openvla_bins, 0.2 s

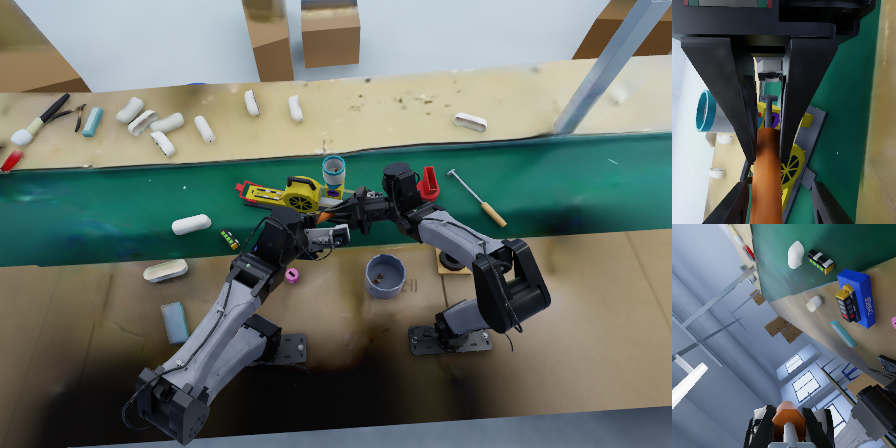R -12 -23 908, -96 9 27, 20 90 38, 17. L -41 -1 892, 44 -38 81, 19 92 33, 42. Camera 982, -2 -48 -88

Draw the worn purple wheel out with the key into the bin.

128 128 128 128 128 128 0 128 127 127 128 128 127 118
